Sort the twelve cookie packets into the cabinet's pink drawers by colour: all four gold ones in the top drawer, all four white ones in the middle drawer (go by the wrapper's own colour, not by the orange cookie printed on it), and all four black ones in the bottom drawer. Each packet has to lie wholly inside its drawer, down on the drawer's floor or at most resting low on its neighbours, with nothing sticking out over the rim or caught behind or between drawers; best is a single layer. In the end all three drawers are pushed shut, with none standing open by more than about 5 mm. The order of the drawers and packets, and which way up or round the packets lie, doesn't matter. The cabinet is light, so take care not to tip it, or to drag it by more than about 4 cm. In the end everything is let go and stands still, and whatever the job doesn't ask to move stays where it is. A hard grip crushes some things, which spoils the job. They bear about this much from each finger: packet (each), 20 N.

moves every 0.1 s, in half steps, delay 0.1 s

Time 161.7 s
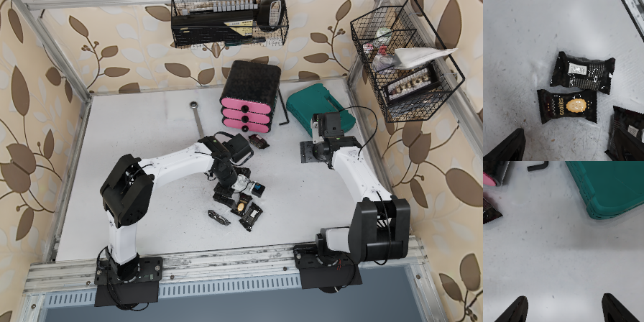C560 R559712381497588548600500507064 L496724346529594483455498411081

hold
L502496503
L502496503
L502496503
L502496503
L504514502502502499500
L506534501
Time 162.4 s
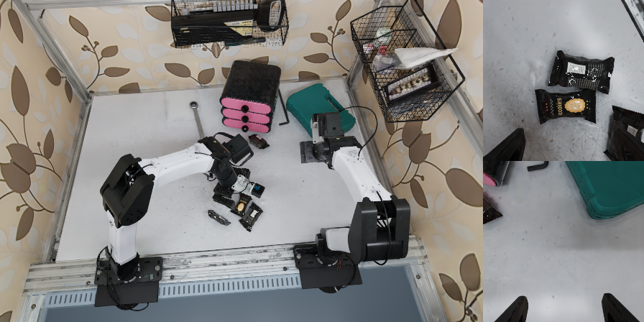C560 R559712381497588548600500507064 L496725346529594483455498411081

L506554498500504500500
L510568498
L513570498
L515564497
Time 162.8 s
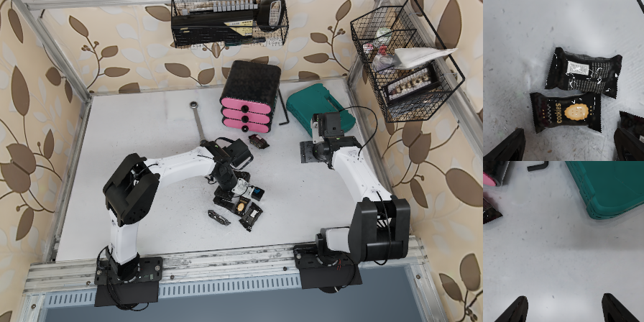C560 R559712381497588548600500507064 L496732346529594483454498411081

L514550500
L514542500
L510534500
L507530500
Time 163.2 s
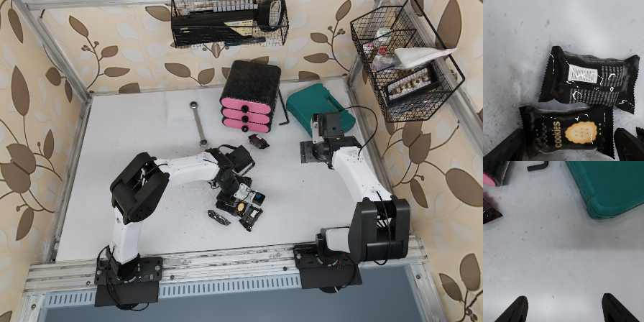C560 R559712381497588548600500507064 L498739345529594483453498412081

L504522499
L503518498
L500514497
L499514496
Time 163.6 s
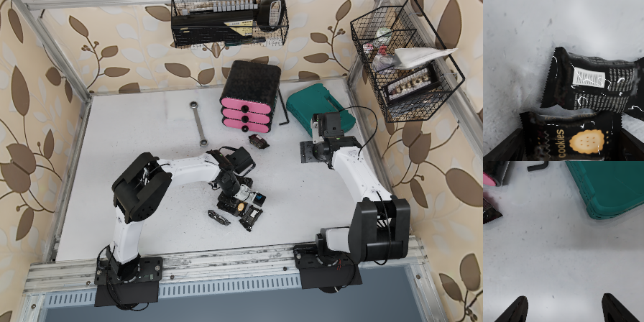C560 R559712381497588548600500507064 L498740346530594484453500412081

L499514496
L498514494
L498512494
L498510497
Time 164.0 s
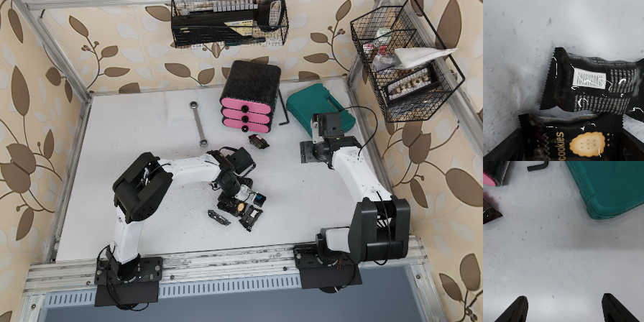C560 R559712381497588548600500507064 L499741346530594484453500412081

L498510497
L498510497
L498510497
L498508497
L496508498
L496508498
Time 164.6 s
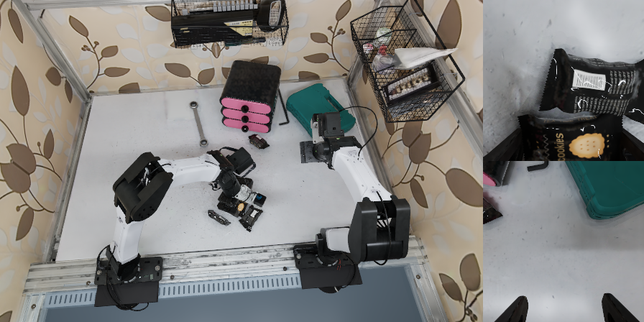C560 R559712381497588548600500507064 L499741345530594483453499412081

L496508498
L496508498
L496508498
L496504498
L496498498
L496498498
L496500498
L496500498502502503495
L496498498502502503495
L497500500502502503493
L496500501502500503493
L495500503501500502493
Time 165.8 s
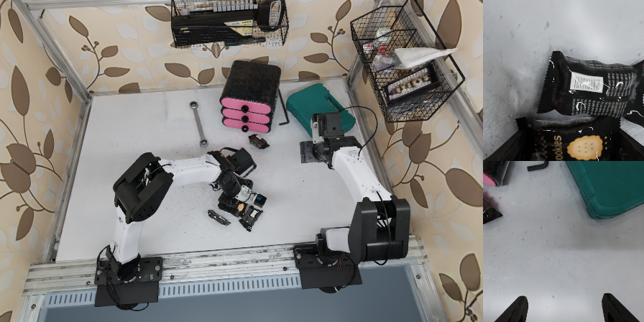C560 R559712381497588548600500507064 L499741345530594483453499412076

L495498503501500502493
L495500503501500502493
L495500503501500502495
L495500503501500502494
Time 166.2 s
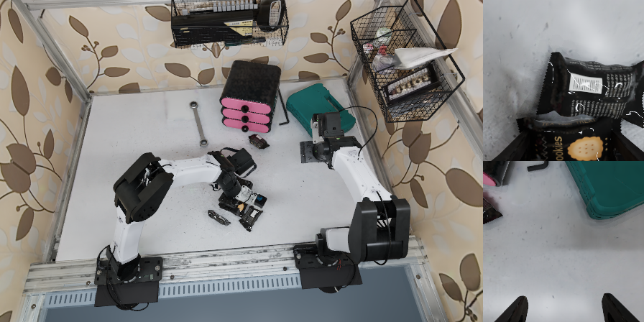C560 R559712381497588548600500507064 L499741345530594483452499412066

L495498503501500502495
L495500503501500502495
L495500503501500502507
hold
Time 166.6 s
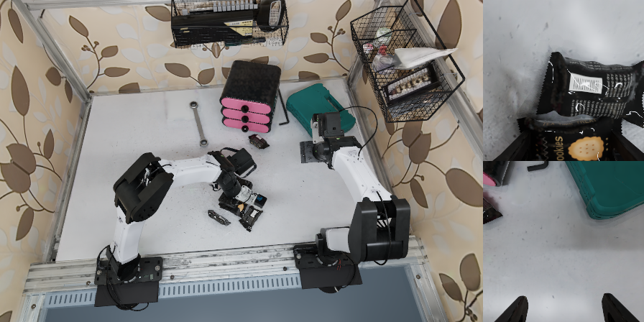C560 R559712381497588548600500507064 L499741345530594483452499412065

L497498500
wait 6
L497490500
L497478500
L499462498
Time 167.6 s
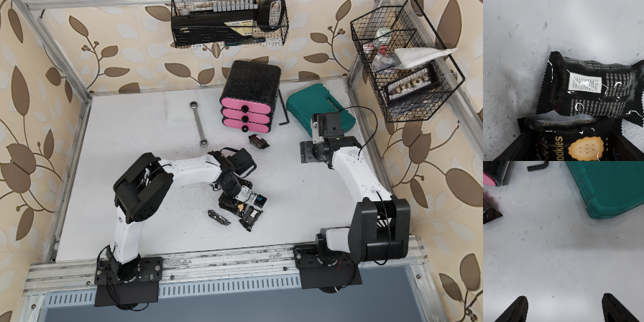C560 R559712381497588548600500507064 L499741345529594483452499412065

L502444499
L508418501
L519392506502498489500
L526384509504498485500
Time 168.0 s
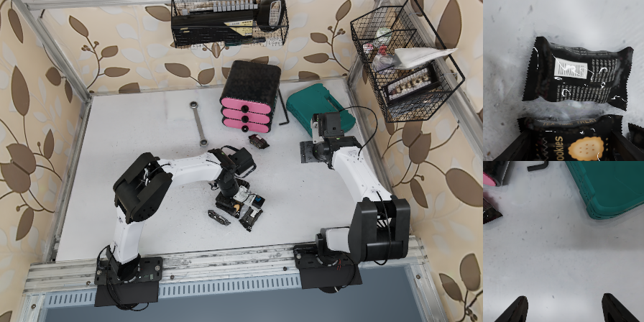C560 R559712381497588548600500507064 L495738344522596481452493412065

L526392506505498482500
L521420502501498484500
L518444502501498487500
L521456502502500486500
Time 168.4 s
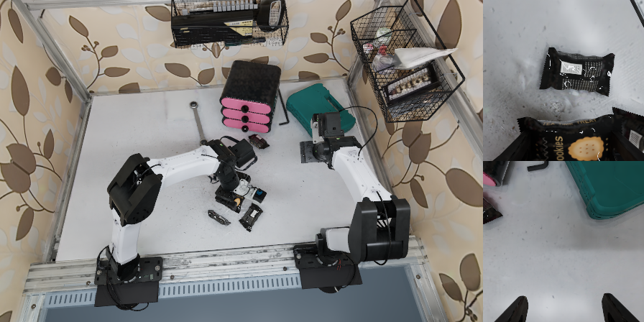C560 R559712381497588548600500507064 L496729345522596482452495412065

L525458504503500483500
L527458508505498482500
L529458509505498482500
L527460508505498482500
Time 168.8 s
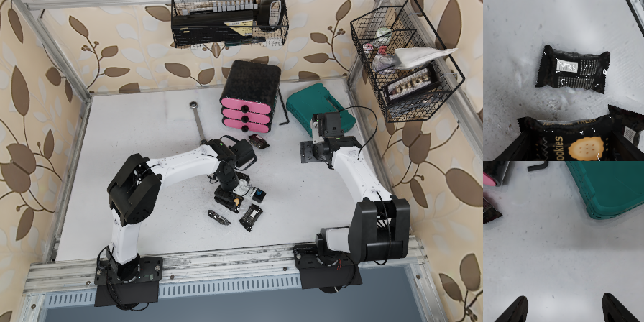C560 R559712381497588548600500507064 L495728344521596481452493412065

L525468504503498483500
L518482502502500489500
L510496500
L506502501
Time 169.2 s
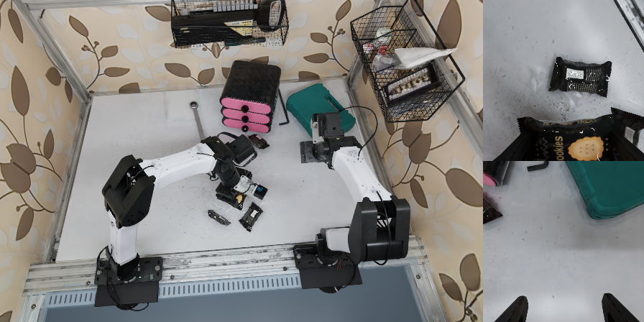C560 R559712381497588548600500507064 L498723345528595484452499412065

L501504502
L500504500
L500504500
L499504498
L498504501
L498504501
L498504501
L497506500
L497506500
L513504491498488501500
L529502482498478501500
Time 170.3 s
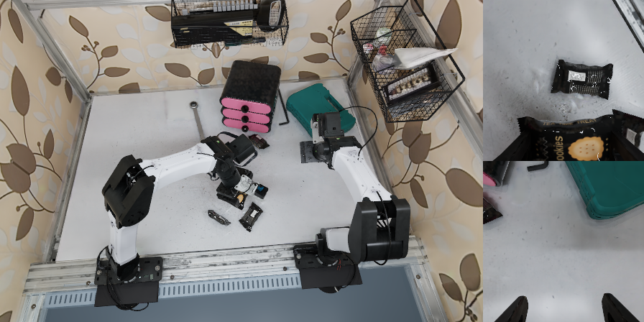C560 R559712381497588548600500507064 L499723345529594484452500412065

L556500475498460501500
L574500473500444503500
L588504504501428502500
L597512537501416502500
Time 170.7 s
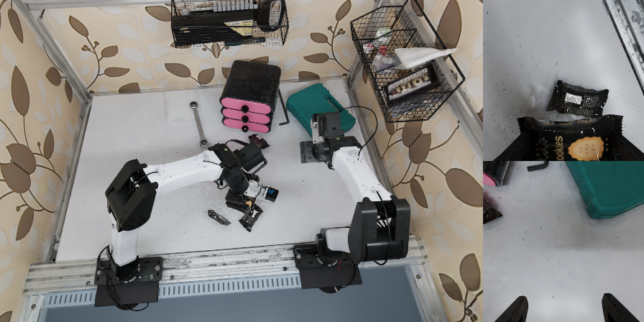C560 R559712381497588548600500507064 L507722339531594487467498406065

L592526568502412503500
L581536580502414503500
L558554565503432505500
L540566550502448503500
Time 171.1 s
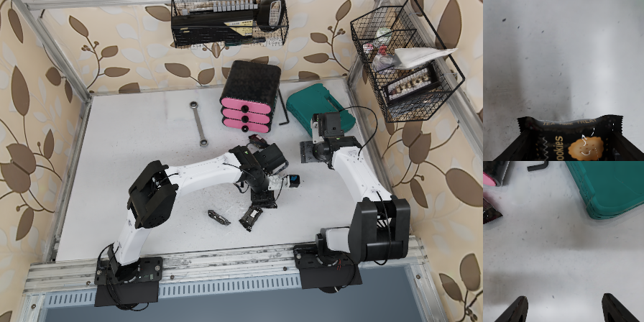C560 R559712381497588548600500507064 L522724347533594499505498400065

L518572529502466503500
L511570519504480502500
L506558513506490501500
L501558509506494501500
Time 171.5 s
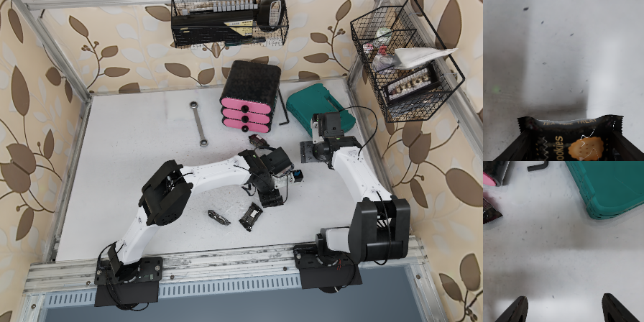C560 R559712381497588548600500507064 L525732351532595504521497402065

L500548507505496504500
L499538506505498504500
L499526506505498504516
L498520504505498504516
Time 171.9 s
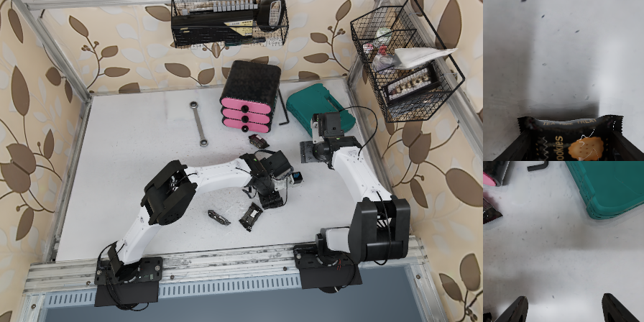C560 R559712381497588548600500507064 L526737351532594505523497403067

L495520503505498504510
L495520503
L494520502
L494516502
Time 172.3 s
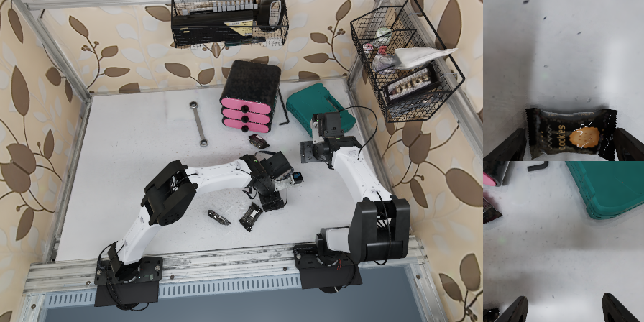C560 R559712381497588548600500507064 L526738352532594507523499403080

L496510501
L497506500
hold
hold
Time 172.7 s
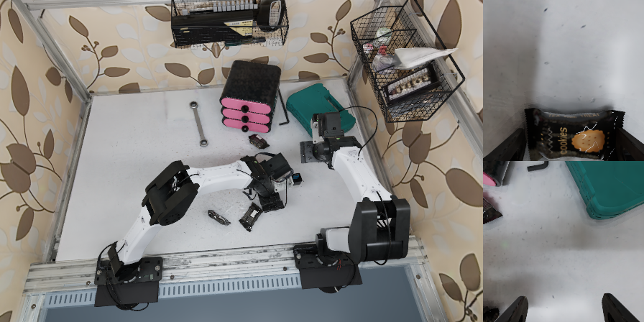C560 R559712381497588548600500507064 L526739352531595508524500403080

hold
L499480498
L499460498
L497436500
L500410503
L471404508502490496500
L442404511503480493500
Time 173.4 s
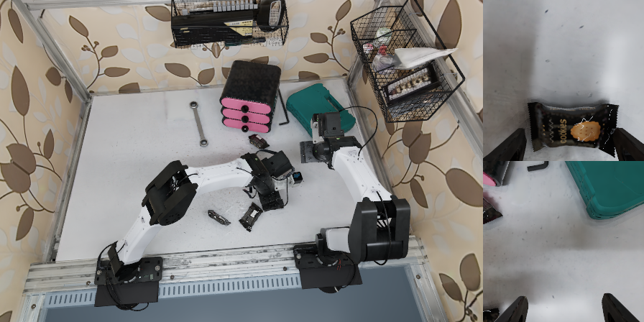C560 R559712381497588548600500507064 L525736351529596507524500403080

L395412518506466491500
L367422533509454489500
L354432546512446486496
L359436553516442484500
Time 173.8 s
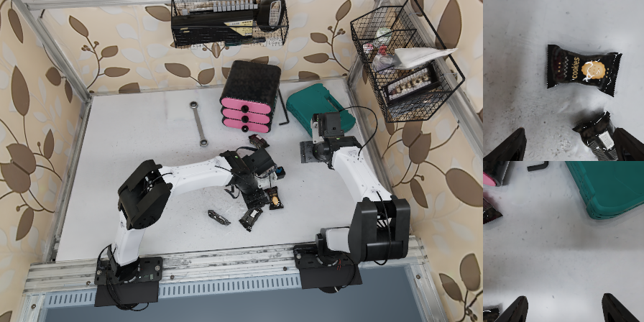C560 R559712381497588548600500507064 L507729350527596510538499407079

L363438552517442483495
L361438549517442483500
L358440548516442484500
L355444548517442486500
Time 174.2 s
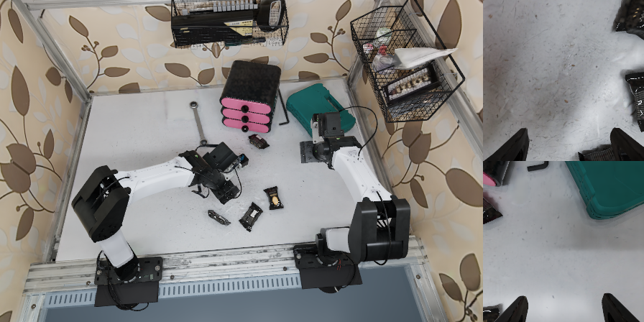C560 R559712381497588548600500507064 L483724355525594522563501423075

L353448545515442487500
L352452540515444490500
L351454539515446490495
L349456535514446492495
